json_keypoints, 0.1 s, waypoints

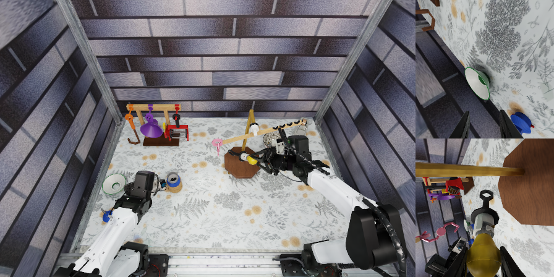R 350 -133 177, 46 73 -51, -22 -46 -86, 38. L 248 361 104, 55 49 -67, -65 -25 -72, 34. Camera -120 59 893, 63 0 -78, 0 -100 0
{"right": {"points": [295.4, -221.3, 237.6, 356.5, -120.3, 201.6, 343.6, -146.7, 151.9]}, "left": {"points": [181.8, 302.5, 185.2, 230.7, 354.6, 85.0, 265.9, 368.3, 123.9]}}

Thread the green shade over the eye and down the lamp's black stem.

{"right": {"points": [295.1, -221.0, 237.2, 351.6, -128.6, 184.6, 347.0, -137.7, 167.4]}, "left": {"points": [197.0, 329.0, 136.1, 230.3, 405.5, 45.5, 262.4, 421.3, 87.4]}}
